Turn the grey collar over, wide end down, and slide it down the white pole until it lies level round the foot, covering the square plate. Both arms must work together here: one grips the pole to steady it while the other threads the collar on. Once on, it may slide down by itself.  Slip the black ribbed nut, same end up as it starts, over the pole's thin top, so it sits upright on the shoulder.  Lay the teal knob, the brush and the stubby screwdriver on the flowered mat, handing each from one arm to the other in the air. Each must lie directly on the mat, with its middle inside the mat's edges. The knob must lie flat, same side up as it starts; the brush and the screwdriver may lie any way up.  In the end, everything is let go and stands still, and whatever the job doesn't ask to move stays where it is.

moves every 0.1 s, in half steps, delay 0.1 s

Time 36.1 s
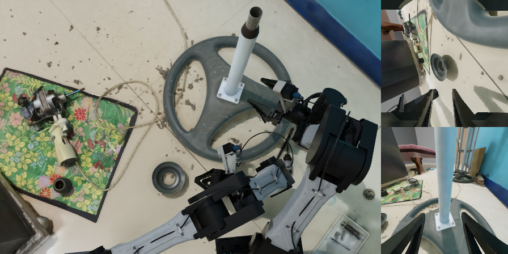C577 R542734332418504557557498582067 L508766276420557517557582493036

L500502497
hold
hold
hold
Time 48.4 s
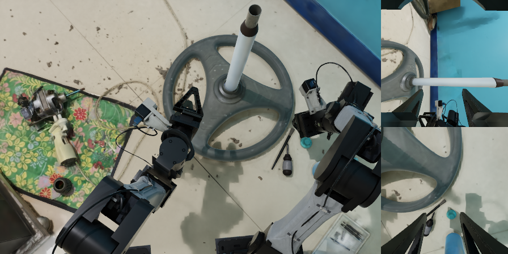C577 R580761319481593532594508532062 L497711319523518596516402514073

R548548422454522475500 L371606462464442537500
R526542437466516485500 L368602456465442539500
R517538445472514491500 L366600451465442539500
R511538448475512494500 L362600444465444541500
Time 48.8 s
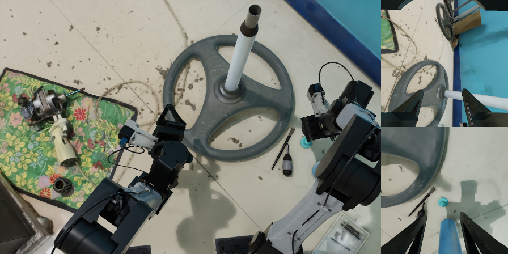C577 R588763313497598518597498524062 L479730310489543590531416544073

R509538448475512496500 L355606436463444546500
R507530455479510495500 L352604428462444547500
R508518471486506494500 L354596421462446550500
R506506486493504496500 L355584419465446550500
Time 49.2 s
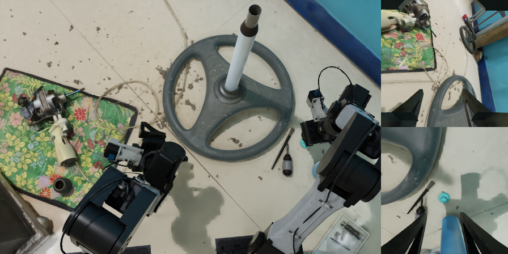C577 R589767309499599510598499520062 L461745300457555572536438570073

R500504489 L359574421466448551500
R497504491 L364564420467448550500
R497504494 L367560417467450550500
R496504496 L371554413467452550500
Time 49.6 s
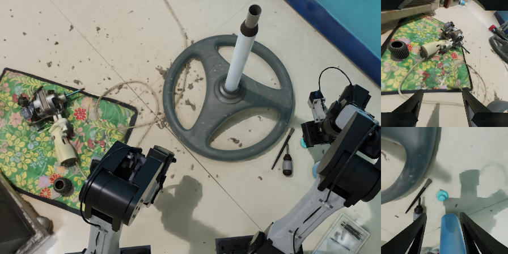C577 R590768308501600508598498518062 L441758287428555543529467590073

R496502496 L375550409466454551500
R494502497 L396538416469462546500
R496502498 L413530425475468540500
R497502497 L446514455488482528500
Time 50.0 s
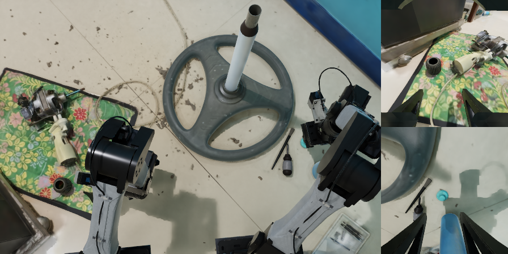C577 R589768307501600508598498518062 L424767274411543513512495599073

L468504475497490520500
L483496485498498513500
L485498487498498510500
L486500485497498508500
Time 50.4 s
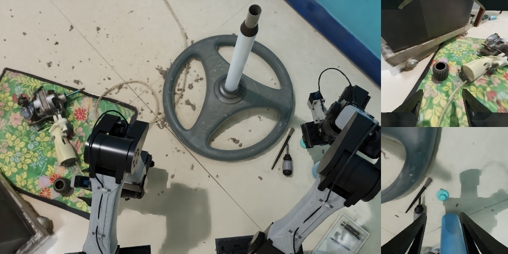C577 R589768307500600508598498518062 L421768272408538507507497600073

L488500484495498510500
L490502487497498508500
L493500493
L496500496
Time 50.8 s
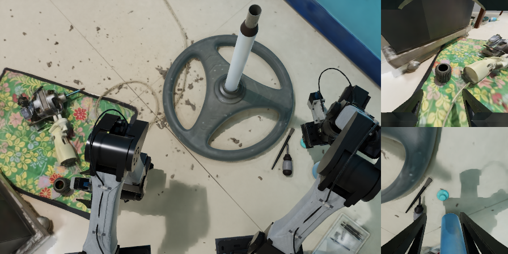C577 R589768307500600508598498518062 L419768270407535506506499600073

hold
hold
hold
hold
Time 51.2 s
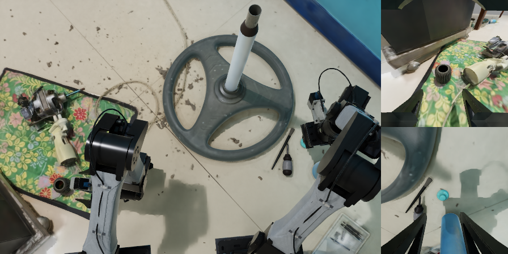C577 R589768307500600508598498518062 L419768270406534506506498600073

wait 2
R494536497499498501500 L472512496
R490572493 L442524491497500500500
R490582490 L430522478481500504500
R490568493 L439518464459506506500
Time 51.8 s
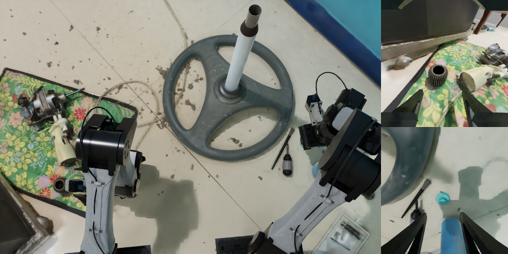C577 R589773307500600508598498518062 L415771273407536509502482598073

R501544507 L457514477460510504500
R507534516 L466512485466512502500
R509524522504498496500 L475512488469510499500
R513516526507498496500 L482512490472510496500
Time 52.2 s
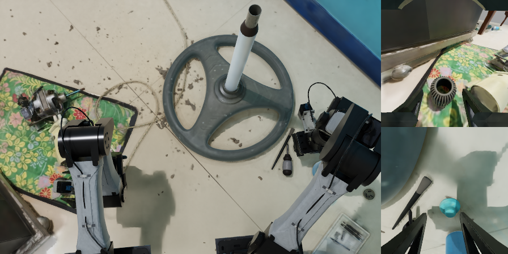C577 R587784303498600504598501518062 L406773271406533505501487599073

R513510526507498496500 L490508495482508495500
R509508522506498497500 L494506500487508495500
R507506516 L498502504492506497500
R505502514 L500500506494506497500
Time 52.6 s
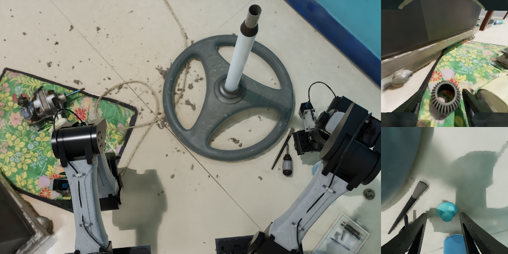C577 R588785304499600505598500518062 L403774270406533504503496600073

R505502514 L503498506497504497500
R505502514 L503500506
R505502514 L501500504500504497495
R505502514 L501500507500504497495
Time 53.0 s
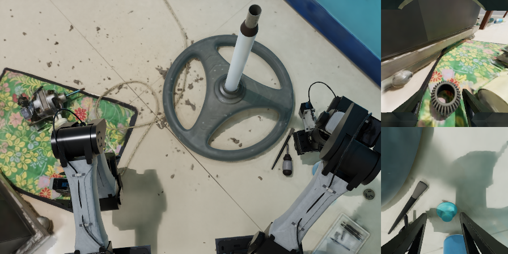C577 R588785304499600505598500518062 L403774270406533504504498600072

R505502514503498497484 L501500504499504496483
R505504514503498497484 L501502501497502497486
R504504513504498499460 L501500501499502499460
R501504513503500500460 L500498503499502499460
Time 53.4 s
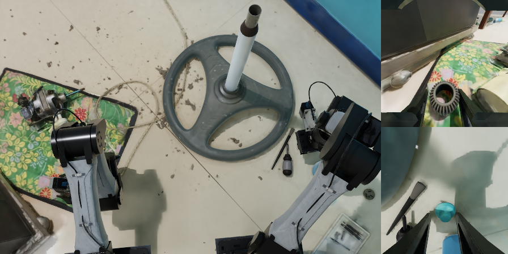C577 R588785305500600505598499518041 L403775271406533505505498600051

R500504508503500500466 L500498503499502499460
R501502510503500500466 L499498501501500499460
R500502508503500500466 L500498500501500499460
R500502508
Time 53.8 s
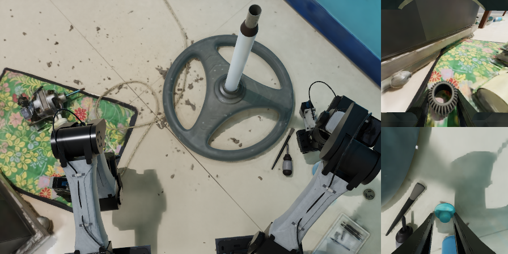C577 R589785305500600506598499518036 L403775271406534505505499600046

R500502508
R500502508
R500502508 L501500504
R500502508 L500498506
R500502508 L500498506
R500502508 L501498504
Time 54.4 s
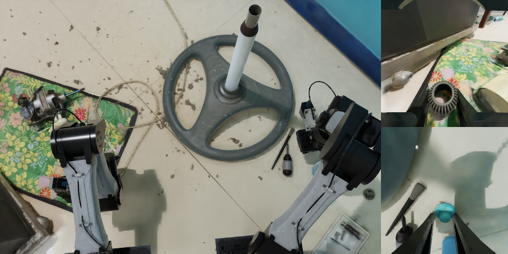C577 R589785305500600506598499518036 L403775271406534505505499600046

R500504508 L500500503
R500502508
R500502508
R498484510 L505458509499504501490
R498466513 L514416517497508503490
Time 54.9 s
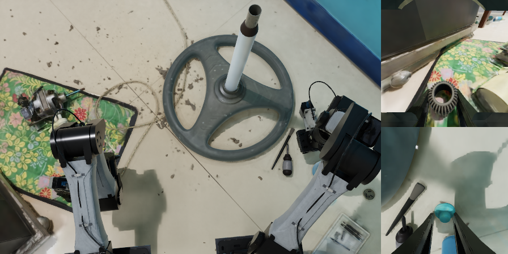C577 R589785305500600506598499518036 L403774271406535506506499600046

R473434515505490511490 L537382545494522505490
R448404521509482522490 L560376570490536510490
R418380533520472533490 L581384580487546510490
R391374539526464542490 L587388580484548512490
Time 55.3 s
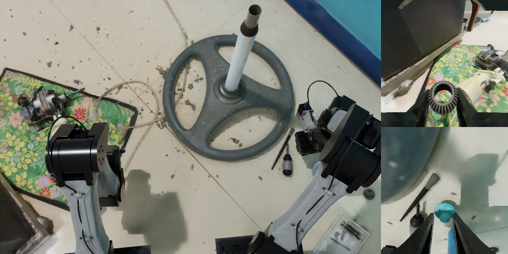C577 R584779303492600502597508522021 L409757278408536516519504598046

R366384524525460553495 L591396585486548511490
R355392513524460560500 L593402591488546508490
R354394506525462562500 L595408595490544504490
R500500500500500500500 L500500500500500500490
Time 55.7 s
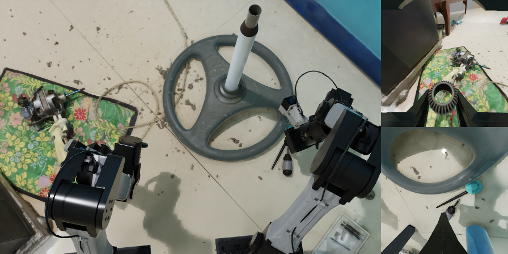C577 R565764302465593502586532539000 L424740290414535537544514589046

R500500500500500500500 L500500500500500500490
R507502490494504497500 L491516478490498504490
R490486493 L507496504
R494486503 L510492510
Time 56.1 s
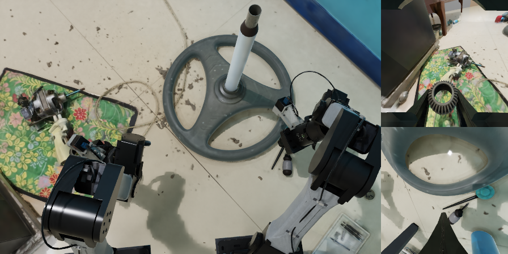C577 R562764302461592501584535542000 L425739291415537538545515588046

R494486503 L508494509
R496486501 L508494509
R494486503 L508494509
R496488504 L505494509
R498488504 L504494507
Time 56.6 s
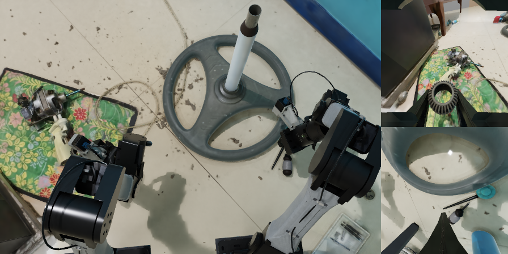C577 R562764301461592501584535541000 L426739291415537539547515587046

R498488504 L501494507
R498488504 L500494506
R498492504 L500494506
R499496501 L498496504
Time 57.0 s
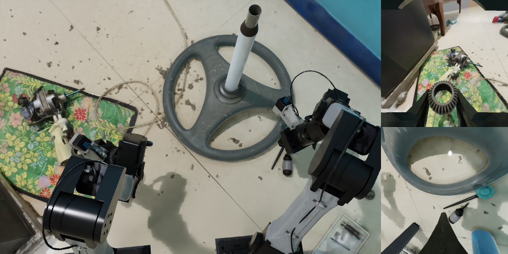C577 R562763302461592502584535542000 L426739291416536539547515587046

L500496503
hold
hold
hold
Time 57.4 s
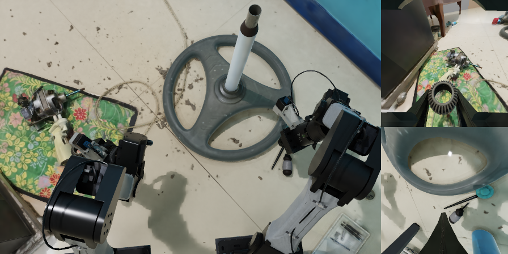C577 R562762302461592502584535541000 L426738292415535539547514587046

hold
R510498485496516487540 L525476529497510497490
R519496468494530473540 L552450558496522496490
R534492451490548457532 L581420586500532492490
R547492442487560449510 L593412593496540490490
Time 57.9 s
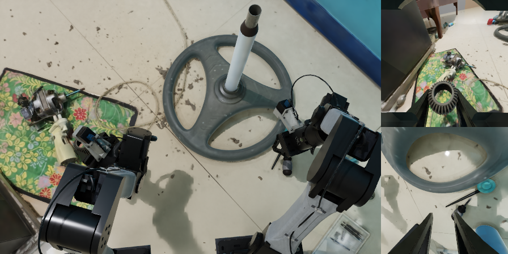C577 R562762299466594505589530534042 L431733297418536544552515584046

R559496434486566447505 L599410588493542490490
R567500428486570447500 L602408582490546490490
R557526447488552461500 L607406575489548488490
R546550465491536473500 L608404574489548488490
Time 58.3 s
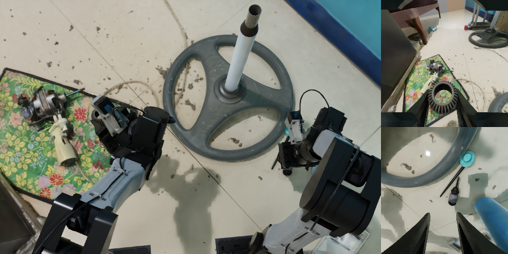C577 R568761290491599509599508506049 L446715311430539560569514571046

R530544477491520484500 L611402571488550487490
R515536472486510491500 L614400568488550487490
R511522476487506495500 L616396564489552486490
R513518482490504495500 L617392563492554486490
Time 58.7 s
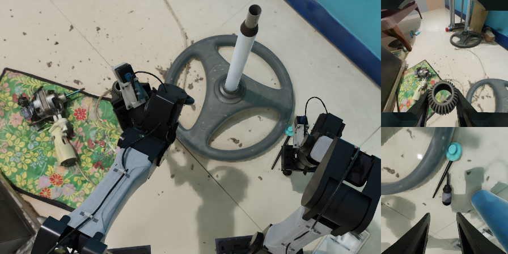C577 R571764289499600510600502496049 L460700321445545570582514556046

R512518483490504495500 L616390556493556487490
R512518483490504495500 L616388553493558487490
R512514489493502496500 L617390546493560490490
R510508496 L620396546493562490490
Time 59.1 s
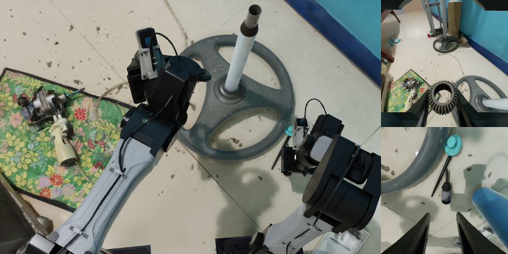C577 R571766287500600507600501494049 L476677330466548581594509534046

R507502502 L625408542495566491490
R504500504 L628412539496568493490
R501500504 L633412534500570494490
R501500504 L639410528504572493490
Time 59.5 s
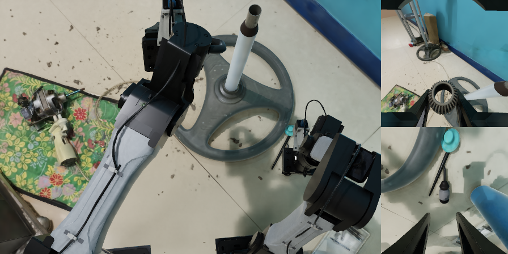C577 R572767286501600505600499494049 L493652337496547588600502504046

R501498504 L648416523509576492490
R501498504 L654422517512578492490
R501498504 L652462513511574495490
R501498504 L648500509510570496490
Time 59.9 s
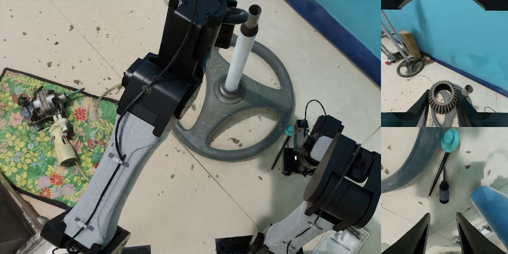C577 R572767286501600505600499494049 L509634340522539590597499476046

L614552510504552499490
L580580512499534501490
L548580507491522505490
L527554497490514504490
